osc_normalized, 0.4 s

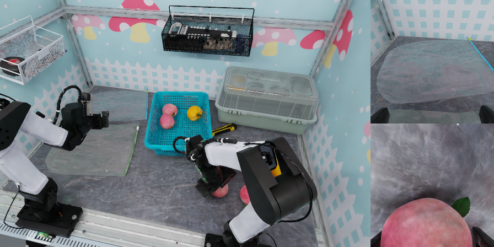R 194 -233 36, 21 -27 -94, 71 -61 34, 85. L 395 317 119, 94 15 -31, 15 -99 -1, 94. Camera -242 -194 744, 71 14 -69, 19 -98 0

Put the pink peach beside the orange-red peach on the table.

[0.081, 0.157, 0.469, 0.122, -0.008, 0.042, -0.84, 0.000, 0.000, 0.000, 0.000, 0.000, 0.000, -1.00]
